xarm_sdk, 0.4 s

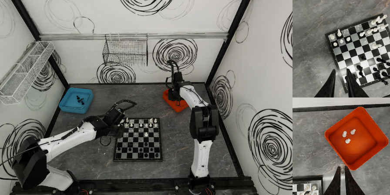R 501 -260 124, 45 -4 -89, -6 -100 1, 9. L 275 91 118, 43 -14 -89, -35 -94 -2, 26. Camera -135 -55 896, 64 -2 -77, -2 -100 0
right.set_servo_cartesian([501.0, -260.0, 123.6, 179.3, -27.0, -3.1])
right.set_gripper_position(86)
left.set_servo_cartesian([275.0, 90.5, 118.2, -178.8, -26.9, -20.8])
left.set_gripper_position(243)

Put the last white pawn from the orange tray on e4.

right.set_servo_cartesian([472.3, -219.3, 143.6, 180.2, -30.0, 7.8])
right.set_gripper_position(49)
left.set_servo_cartesian([307.6, 131.0, 126.4, -180.0, -26.0, -19.7])
left.set_gripper_position(246)
